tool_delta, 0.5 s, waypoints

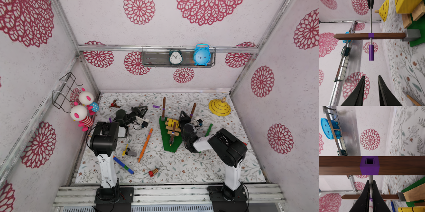R 167 762 543, -4 1 100, 0 100 -1, 6. L -79 760 573, 77 0 64, -1 100 2, 29. Camera 909, 1 79 62, 100 -2 0

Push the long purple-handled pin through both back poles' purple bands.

R519498495502500500498 L500500500500501501501
